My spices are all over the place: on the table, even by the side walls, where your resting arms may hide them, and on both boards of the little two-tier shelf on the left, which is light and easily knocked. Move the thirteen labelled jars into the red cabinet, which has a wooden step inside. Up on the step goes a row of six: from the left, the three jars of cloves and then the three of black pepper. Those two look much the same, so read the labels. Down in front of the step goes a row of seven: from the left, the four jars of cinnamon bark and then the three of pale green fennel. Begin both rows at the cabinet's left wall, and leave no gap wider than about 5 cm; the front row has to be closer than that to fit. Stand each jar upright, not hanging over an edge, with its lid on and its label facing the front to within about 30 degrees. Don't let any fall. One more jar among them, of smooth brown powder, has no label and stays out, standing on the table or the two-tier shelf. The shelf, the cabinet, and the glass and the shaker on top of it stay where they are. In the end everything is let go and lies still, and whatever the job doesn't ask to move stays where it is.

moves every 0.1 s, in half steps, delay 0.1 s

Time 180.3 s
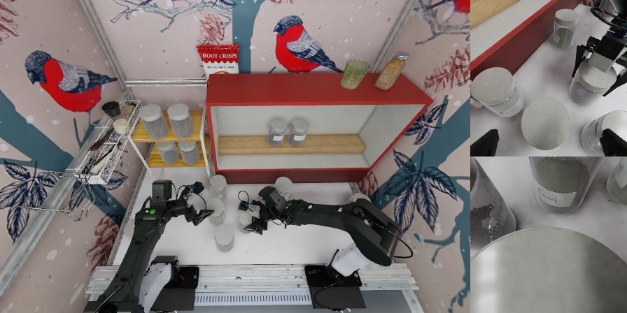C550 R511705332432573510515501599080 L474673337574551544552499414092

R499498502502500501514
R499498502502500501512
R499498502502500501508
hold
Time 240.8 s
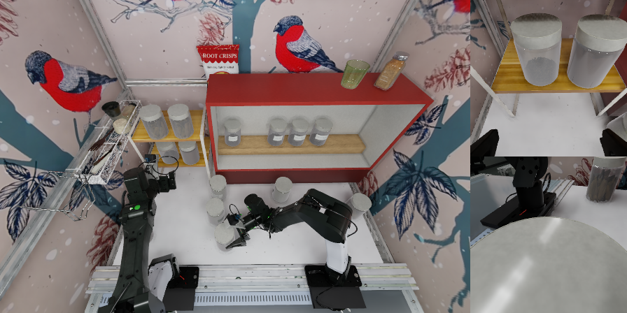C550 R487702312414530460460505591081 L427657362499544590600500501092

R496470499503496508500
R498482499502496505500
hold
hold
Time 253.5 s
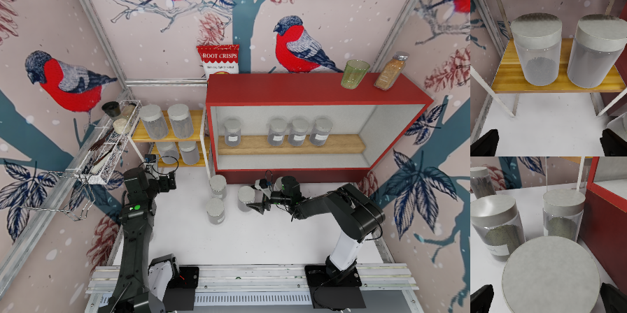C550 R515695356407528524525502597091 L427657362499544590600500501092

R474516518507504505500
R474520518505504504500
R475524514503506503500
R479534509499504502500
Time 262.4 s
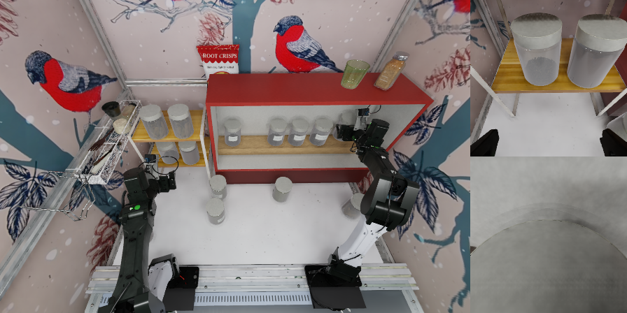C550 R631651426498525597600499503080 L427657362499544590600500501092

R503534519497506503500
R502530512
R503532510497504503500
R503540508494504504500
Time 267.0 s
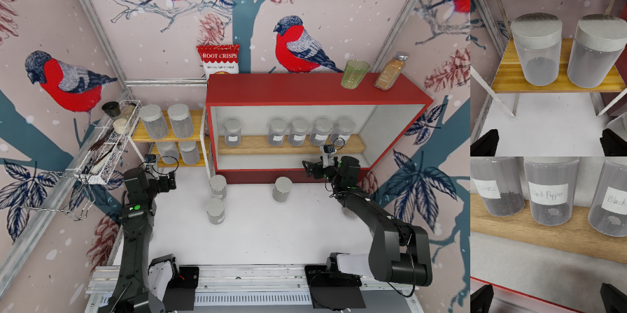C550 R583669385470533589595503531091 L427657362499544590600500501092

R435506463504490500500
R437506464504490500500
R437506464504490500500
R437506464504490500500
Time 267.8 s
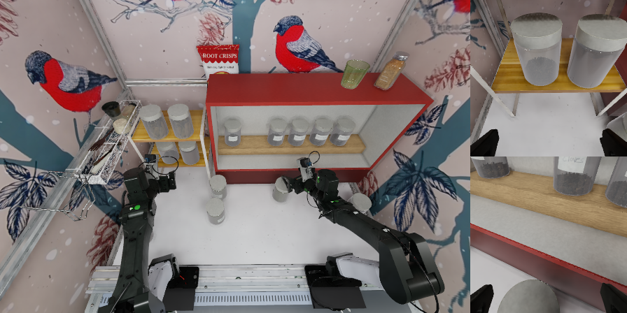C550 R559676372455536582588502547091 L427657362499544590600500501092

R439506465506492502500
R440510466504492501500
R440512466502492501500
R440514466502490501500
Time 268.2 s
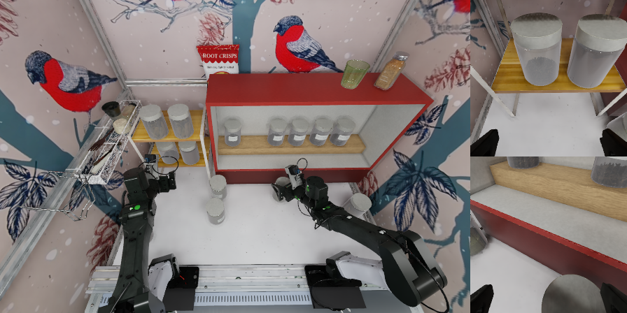C550 R547680366449536578584502554091 L427657362498544590600500501092

R439518463502490501500
R441520464501490498500
R439518463500490500500
R439514463502492501500
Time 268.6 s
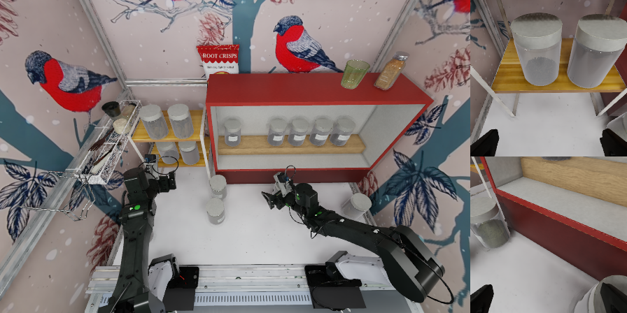C550 R537683359443537573579502561091 L427657362498544590600500501092

R439516463502492501500
R439512465502492501500
R437504469503492503500
R432496471505492504500
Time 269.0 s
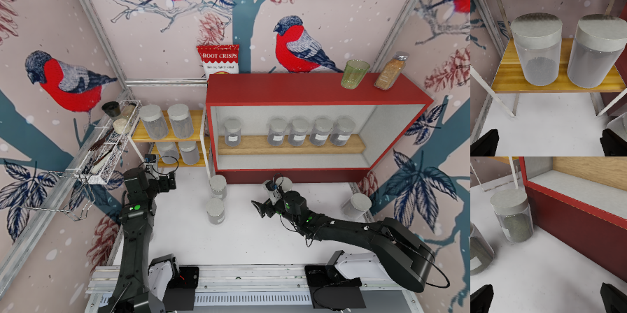C550 R525687351437539567573501568091 L427657362498544590600500501092

R428490471506490507500
R425488472506490507500
R426488470506490507500
R426494469504490506500
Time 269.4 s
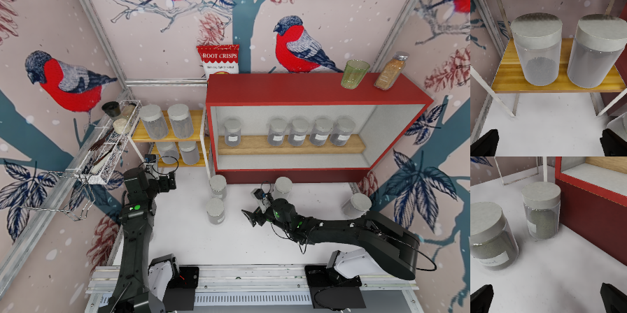C550 R513690343432540561567501574091 L427657362498544590600500501092

R429500467502490505500
R450494485504496506500
R455492489504496506500
R456490491504498506500
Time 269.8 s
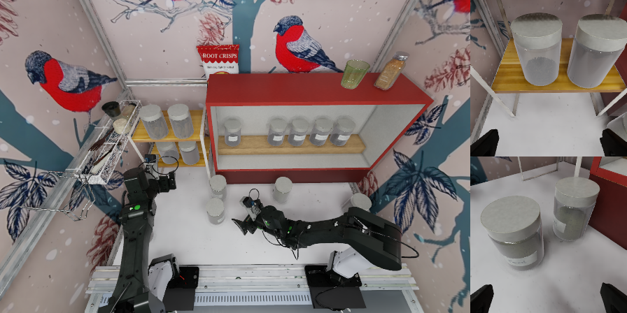C550 R504694337428541556561501579091 L427657362498544590600500501092

R451492487504496506500
R461490491502498505500
R470494499503498503500
R474494505
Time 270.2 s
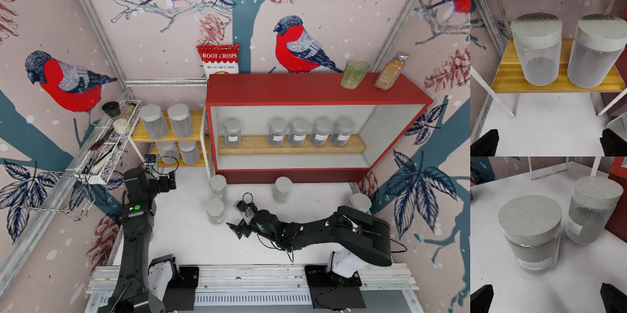C550 R498695333426541553558501581091 L427657362498544590600500501092

R474498505
R476500501502500501500
R476496501
R477494504504500501500
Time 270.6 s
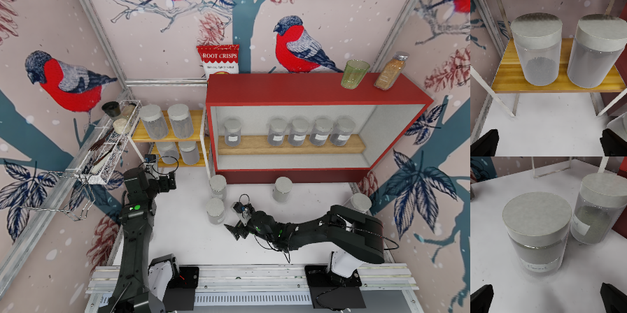C550 R495697333425541552558500582091 L427657362498544590600500501092

R480498503
R481498503502498501500
R485494505
R487488506
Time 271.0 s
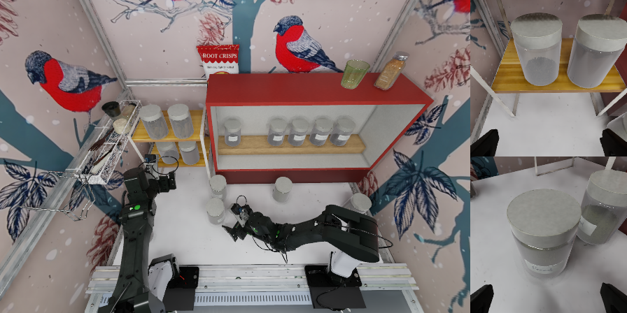C550 R493699332425542552557500582091 L427657362498544590600500501092

R489488506
R490490504
R490492504
R490492504
R492492503
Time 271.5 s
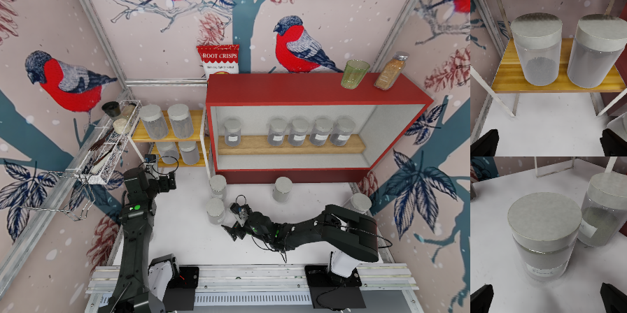C550 R493698333425541552557500582091 L427657362498544590600500501092

R495494502
hold
hold
hold
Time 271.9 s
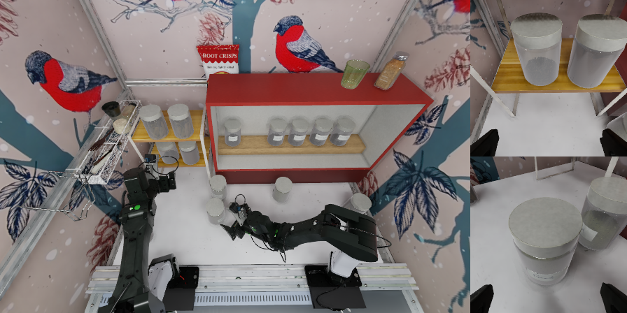C550 R492697333425541552557500582091 L427657362498544590600500501092

hold
R481508514
R463514528502498501500
R448524539
R446528543
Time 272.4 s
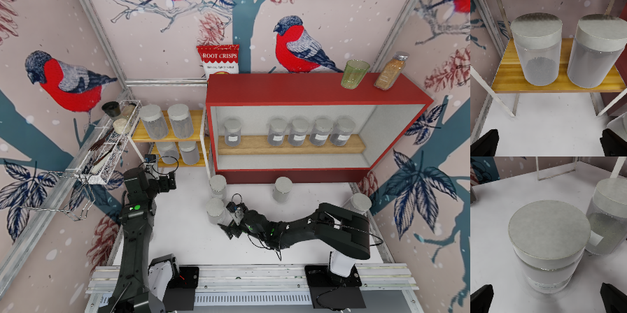C550 R486700336424541551556500583091 L427657362498544590600500501092

R453526542
R457522539502500501500
R464518531501500498500
R469518529
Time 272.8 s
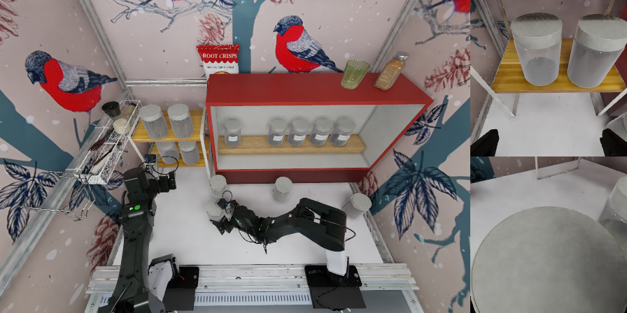C550 R478704342424540551556499583091 L427657362498544590600500501092

R485514516
R500516506
R508516501
R508514501
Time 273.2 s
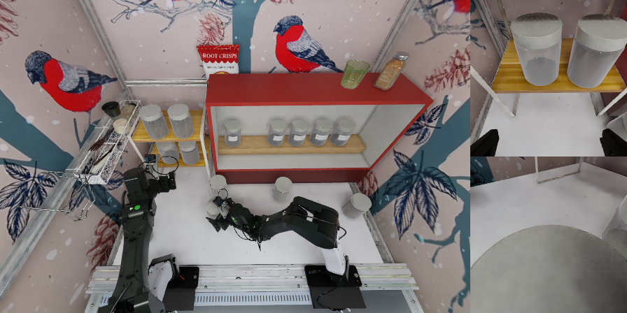C550 R475704343424539552556499583091 L427657362498544590600500501092

R508514501497502497494
R508514501497502497494
R508514501497502497488
R508514501497502497488
R508512501497502497488
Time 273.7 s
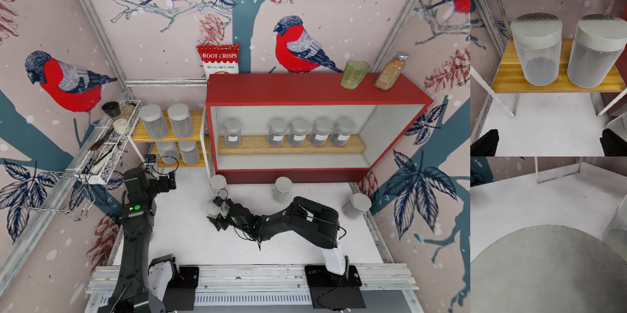C550 R475704343424539552556499583081 L427657362498544590600500501092

R506512500497500497488
R506512500497500497494
R506512500497500497494
R508502501498500495494
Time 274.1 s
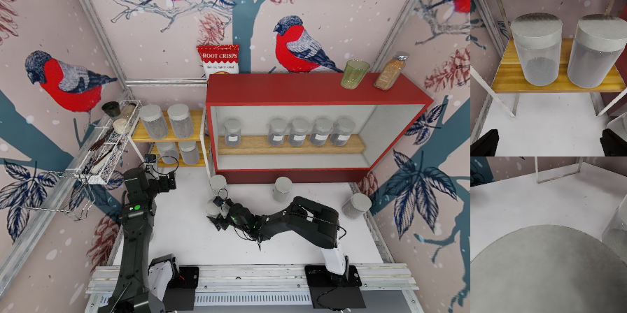C550 R475704343424539551556500583080 L427657362498544590600500501092

R509488504498500493504
R506470500498502495500
R503450497499502497500
R501452496
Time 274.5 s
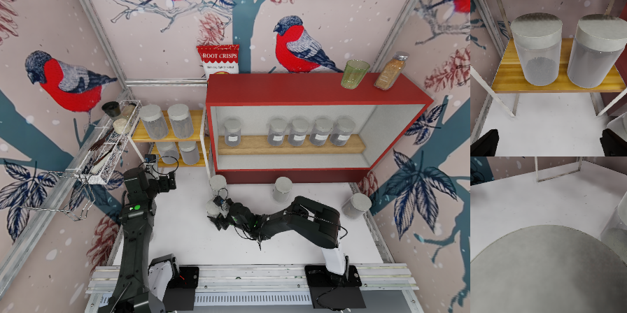C550 R476704343424541551556499583080 L427657362498544590600500501092

R496452499
R493454502503502508500
R491454501503502508500
R491452501505502509500
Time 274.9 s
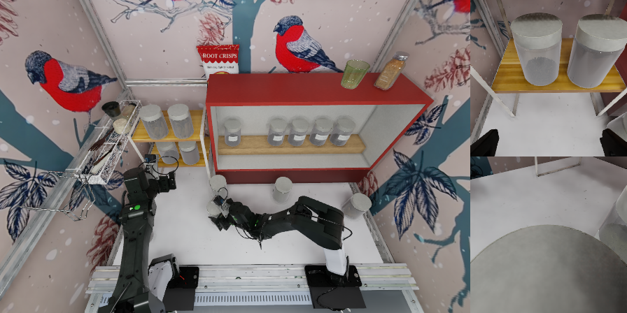C550 R477704343426544550556499583080 L427657362498544590600500501092

R491452501505502509500
R491454505504502510500
R489456506504502510500
R487456506506502513500
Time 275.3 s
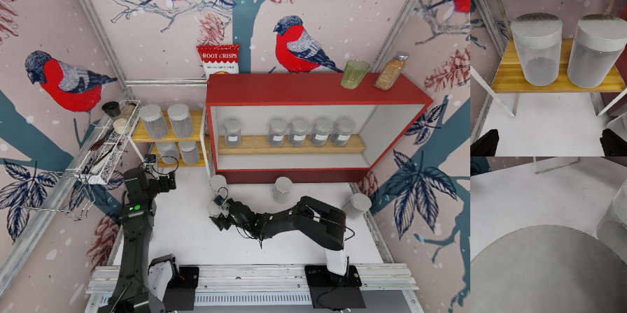C550 R478703343427546550556499583080 L427657362498544590600500501092

R487462506506502511500
R490472503505500509500
R491482501503500508500
R492488499502498505500
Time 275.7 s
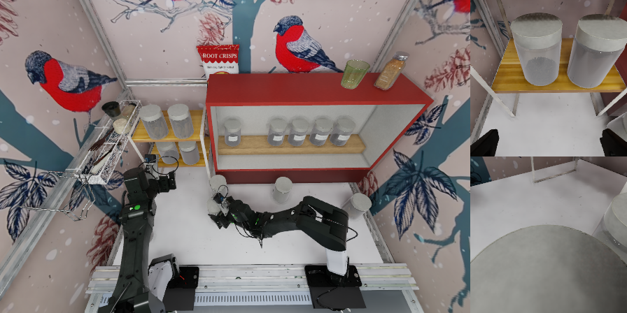C550 R477699344426543552557499582080 L427657362498544590600500501092

R494492498
R494494498
R497498497
hold
